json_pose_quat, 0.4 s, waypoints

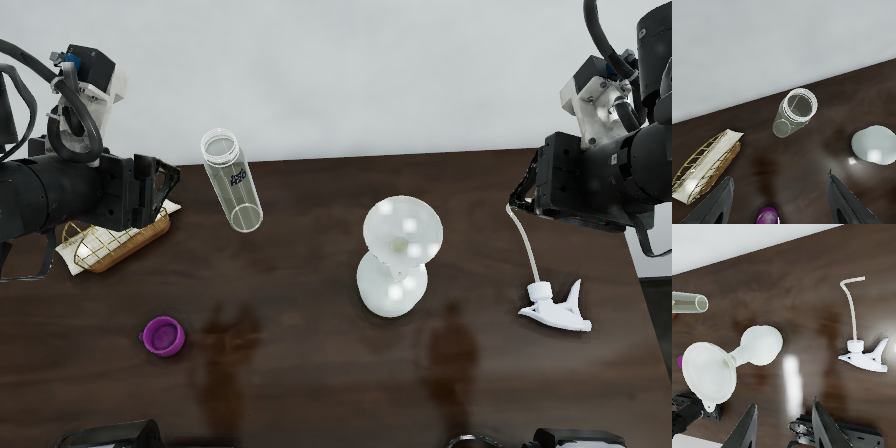R 247 -187 258, 27 27 -92, -6 -95 -30, 37. L 280 208 260, 62 -30 -73, -30 -94 13, 66. Camera 3 1 720, 43 2 -90, 1 -100 -1
{"right": {"position": [0.247, -0.187, 0.258], "rotation": [0.145, -0.980, 0.049, -0.128], "gripper": 0.037}, "left": {"position": [0.280, 0.208, 0.260], "rotation": [0.115, 0.922, -0.120, 0.350], "gripper": 0.066}}

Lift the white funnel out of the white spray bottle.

{"right": {"position": [0.227, -0.123, 0.234], "rotation": [0.251, -0.959, 0.131, -0.027], "gripper": 0.036}, "left": {"position": [0.272, 0.108, 0.200], "rotation": [0.279, 0.802, -0.308, 0.428]}}
